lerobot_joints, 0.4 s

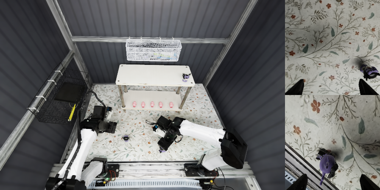R joints 51 87 56 -57 -10 4, 138 -88 66, -13 14 -98, 72 -67 -19, 79. L joints -6 58 50 -57 3 7, 231 277 143, 41 -9 -91, -22 -98 0, 82. Camera -118 70 885, 64 -1 -77, -1 -100 1
{"right_j1.pos": 50.7, "right_j2.pos": 86.9, "right_j3.pos": 56.1, "right_j4.pos": -57.5, "right_j5.pos": -10.2, "right_j6.pos": 3.5, "right_grip.pos": 84, "left_j1.pos": -5.6, "left_j2.pos": 58.2, "left_j3.pos": 50.3, "left_j4.pos": -57.4, "left_j5.pos": 3.1, "left_j6.pos": 7.2, "left_grip.pos": 87}

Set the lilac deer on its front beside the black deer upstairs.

{"right_j1.pos": 42.1, "right_j2.pos": 85.8, "right_j3.pos": 52.5, "right_j4.pos": -53.5, "right_j5.pos": -23.4, "right_j6.pos": -26.2, "right_grip.pos": 88, "left_j1.pos": -5.6, "left_j2.pos": 58.2, "left_j3.pos": 50.3, "left_j4.pos": -57.4, "left_j5.pos": 3.1, "left_j6.pos": 7.2, "left_grip.pos": 87}
